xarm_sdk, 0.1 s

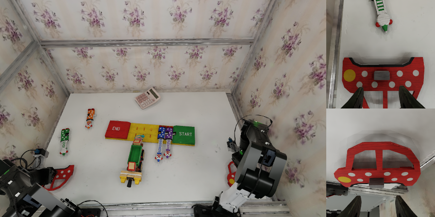R 180 -452 76, -33 -16 -93, 37 -93 2, 51. L 169 456 71, 50 3 -87, 4 -100 -1, 52. Camera -126 -59 878, 65 -2 -76, -2 -100 1
right.set_servo_cartesian([179.8, -452.2, 76.1, 178.6, 21.3, 21.5])
right.set_gripper_position(465)
left.set_servo_cartesian([169.2, 455.7, 70.7, -179.2, -30.0, 2.0])
left.set_gripper_position(467)

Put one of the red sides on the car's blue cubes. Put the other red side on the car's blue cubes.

right.set_servo_cartesian([172.0, -450.3, 71.1, 180.5, 22.0, 23.2])
right.set_gripper_position(471)
left.set_servo_cartesian([169.1, 455.7, 70.7, -179.2, -30.0, 1.9])
left.set_gripper_position(472)
